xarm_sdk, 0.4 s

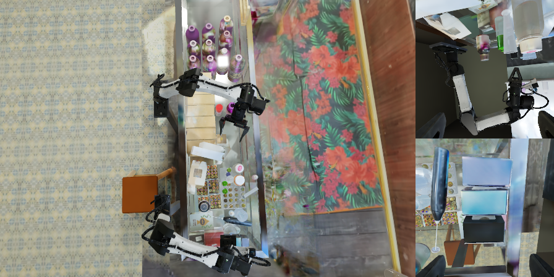R 323 -445 164, 17 -3 -99, -3 -100 2, 79. L 352 54 202, -30 -83 -47, 92 -38 8, 91. Camera 231 -161 1454, 1 16 -99, 100 -4 0
right.set_servo_cartesian([323.3, -445.1, 163.7, 178.7, -9.6, -1.3])
right.set_gripper_position(716)
left.set_servo_cartesian([351.7, 54.1, 201.9, 169.9, 61.4, 58.6])
left.set_gripper_position(824)

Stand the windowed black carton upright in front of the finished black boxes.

right.set_servo_cartesian([317.3, -444.8, 180.9, 178.2, -11.1, -0.9])
right.set_gripper_position(719)
left.set_servo_cartesian([351.7, 54.0, 202.2, 170.0, 61.4, 58.6])
left.set_gripper_position(833)
